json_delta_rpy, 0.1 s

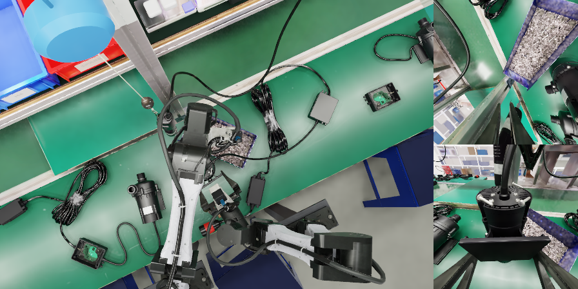R 272 -17 114, 95 10 -29, 11 -99 1, 80. L 428 -54 211, 37 -19 -91, -81 41 -41, 12. Camera 286 -40 1087, 9 -4 -100, -43 -90 0

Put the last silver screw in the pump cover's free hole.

{"right": {"grip": 0.81}, "left": {"position": {"x": 3.4, "y": -4.7, "z": -22.1}, "rotation": {"roll": 0.0, "pitch": 1.6, "yaw": -0.6}, "grip": 0.14}}
